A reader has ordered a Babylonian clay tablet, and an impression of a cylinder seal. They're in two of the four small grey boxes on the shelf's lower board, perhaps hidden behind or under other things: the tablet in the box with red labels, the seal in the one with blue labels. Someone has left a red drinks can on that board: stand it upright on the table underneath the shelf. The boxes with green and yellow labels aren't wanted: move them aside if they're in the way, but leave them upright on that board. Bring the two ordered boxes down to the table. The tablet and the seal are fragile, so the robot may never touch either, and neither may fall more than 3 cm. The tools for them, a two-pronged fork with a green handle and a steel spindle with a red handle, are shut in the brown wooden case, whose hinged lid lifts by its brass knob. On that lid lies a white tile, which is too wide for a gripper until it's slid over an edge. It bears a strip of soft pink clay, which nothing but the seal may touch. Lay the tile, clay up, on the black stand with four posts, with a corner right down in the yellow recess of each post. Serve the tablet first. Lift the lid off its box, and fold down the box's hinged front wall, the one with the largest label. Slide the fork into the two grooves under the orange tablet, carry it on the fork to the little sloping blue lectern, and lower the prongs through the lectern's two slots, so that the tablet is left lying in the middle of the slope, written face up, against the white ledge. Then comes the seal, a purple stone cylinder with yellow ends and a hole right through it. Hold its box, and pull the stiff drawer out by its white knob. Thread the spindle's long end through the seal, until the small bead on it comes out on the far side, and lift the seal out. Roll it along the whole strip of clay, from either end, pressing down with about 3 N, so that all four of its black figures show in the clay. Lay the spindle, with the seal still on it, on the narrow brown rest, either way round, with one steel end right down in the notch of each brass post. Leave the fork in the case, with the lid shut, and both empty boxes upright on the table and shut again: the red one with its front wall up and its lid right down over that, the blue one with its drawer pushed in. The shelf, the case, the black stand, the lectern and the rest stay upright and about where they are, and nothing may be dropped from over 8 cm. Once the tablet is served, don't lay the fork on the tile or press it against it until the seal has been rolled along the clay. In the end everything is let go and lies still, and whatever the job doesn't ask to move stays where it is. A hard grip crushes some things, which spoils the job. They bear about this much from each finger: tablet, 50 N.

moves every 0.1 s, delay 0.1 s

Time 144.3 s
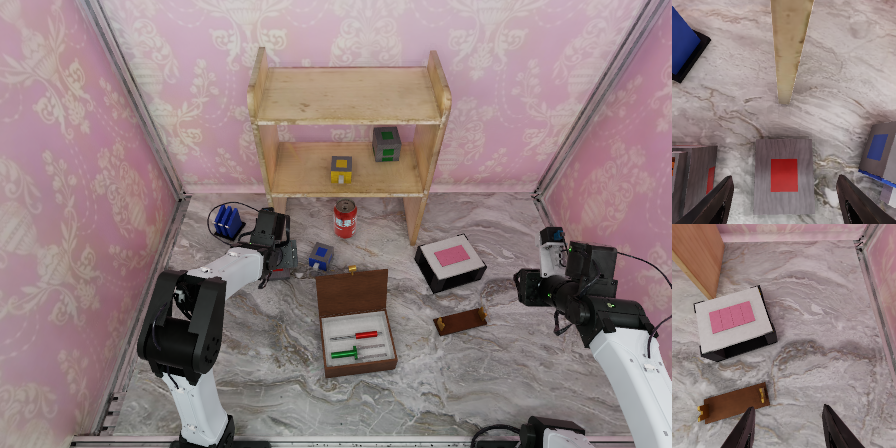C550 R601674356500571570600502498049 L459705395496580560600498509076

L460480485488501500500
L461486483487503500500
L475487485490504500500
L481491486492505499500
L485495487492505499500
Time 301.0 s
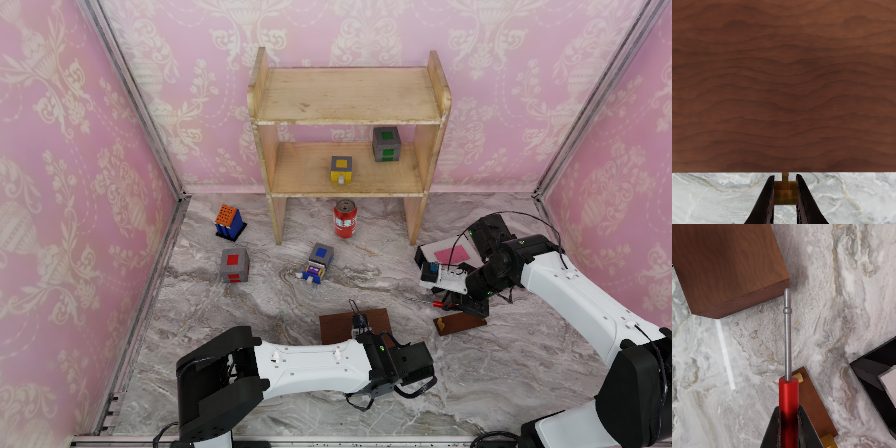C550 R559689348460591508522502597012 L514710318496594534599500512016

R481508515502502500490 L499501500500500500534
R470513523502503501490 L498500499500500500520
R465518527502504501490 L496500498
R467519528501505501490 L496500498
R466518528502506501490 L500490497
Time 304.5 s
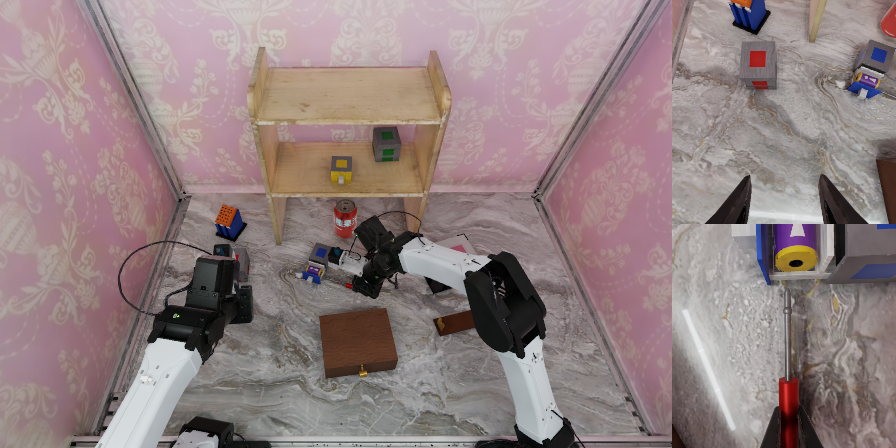C550 R513718376462591513537502593012 L446680349497578563600500505050

L490479520510507500500
L495479519510507499500
L498478518510506499500
L498477518510505500500
L498477518510505500500
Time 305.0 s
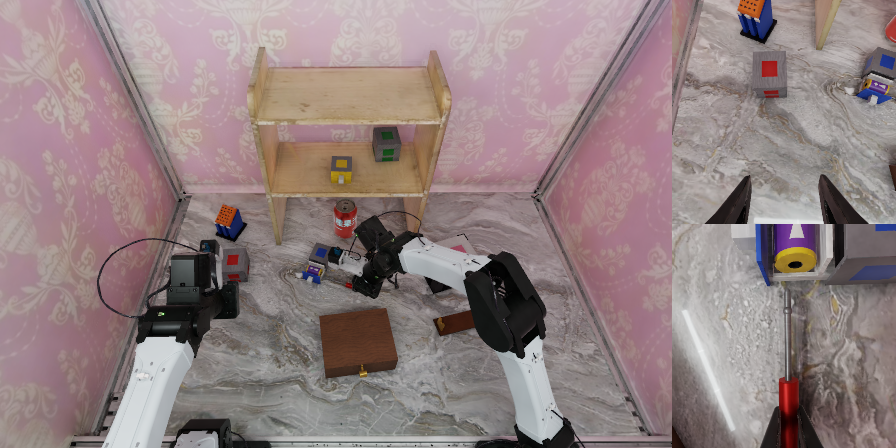C550 R513718376462591513537502593012 L440679351498577564600500503050

L497477518510504500500
L496477517510504500500
L496477517510504500500
L499478516510504500500
L502478515509503500500
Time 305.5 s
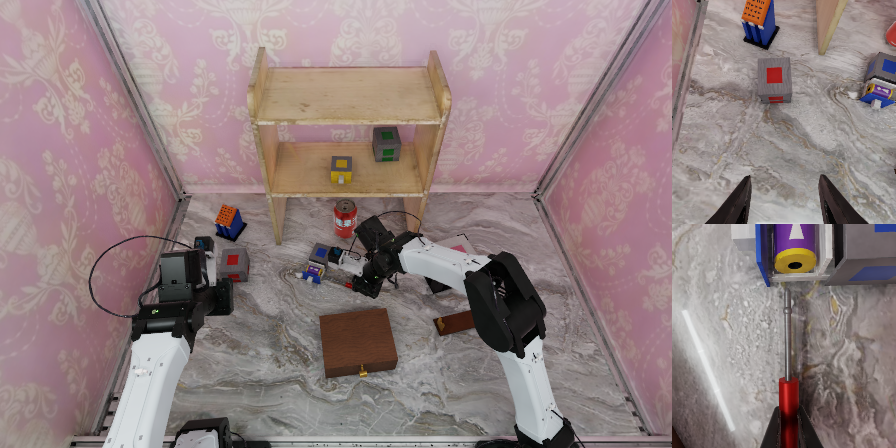C550 R513718376462591514537502593012 L437678353499575566600500502050

L503479514509503500500
L503480513508503500500
L503480512508503500500
L503480512508502500500
L502483511507502500500
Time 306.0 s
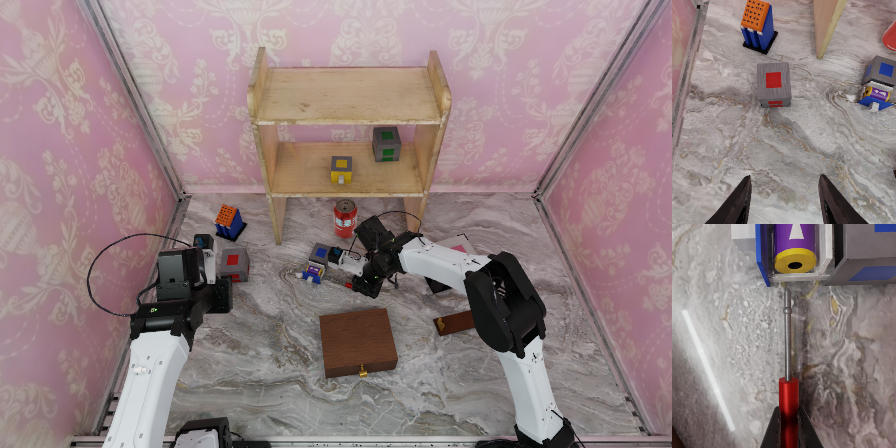C550 R513718376462591514537502593012 L438677355500574567600500500050

L502489507505501500500
L501495503
hold
hold
hold
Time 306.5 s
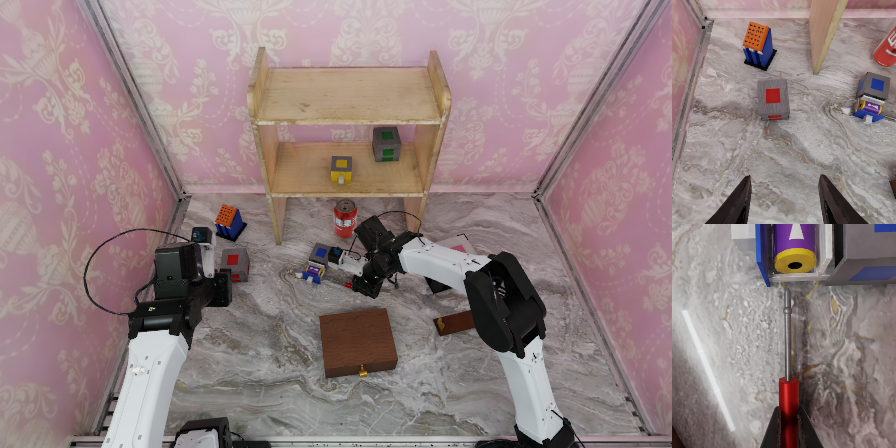C550 R513717376462591514537502593012 L438673357501570571600500499050

hold
R498499501
R498499503
R497500504500499500490
R498503503
R499507501498498498490
R500511499497498497490
R502514497496498497490
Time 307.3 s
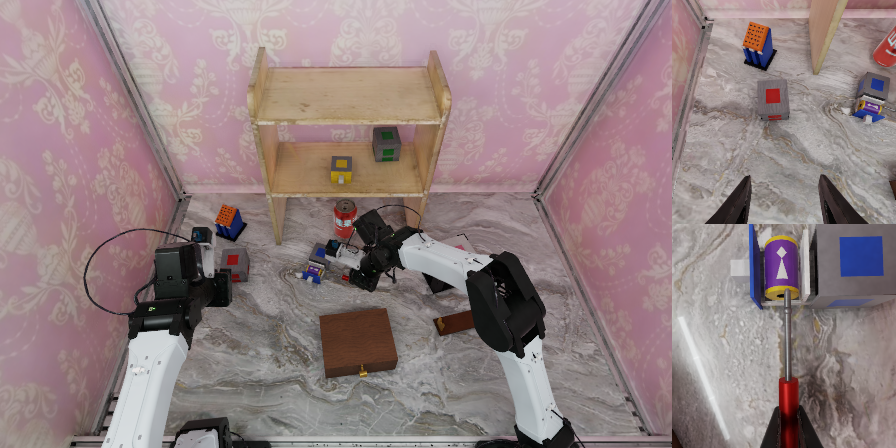C550 R510713380459590517537499593012 L438673357501570571600500499050

R504515495496498497490
R504514494496499497490
R503513494496499497490
R503513494496499497490
R503513494496499497490
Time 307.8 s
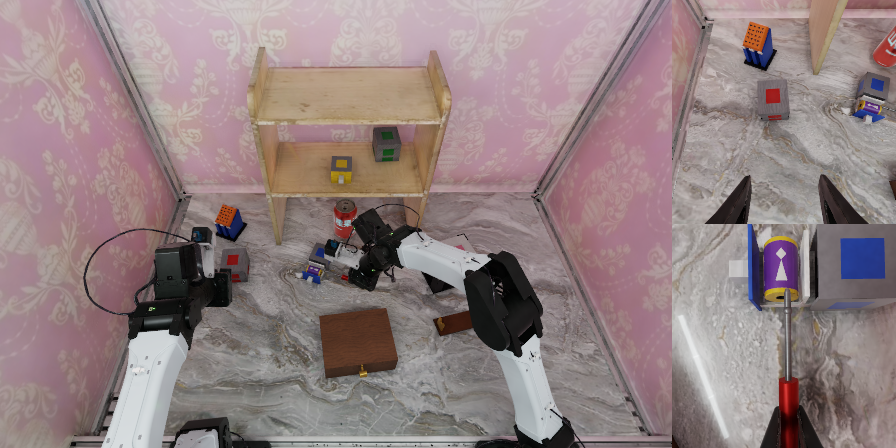C550 R510714380460590516536500593012 L438673357501570571600500499050

R503512494497499498490
R504512494497499498490
R504512494497499498490
R504512494497499498490
R504511494497500498490
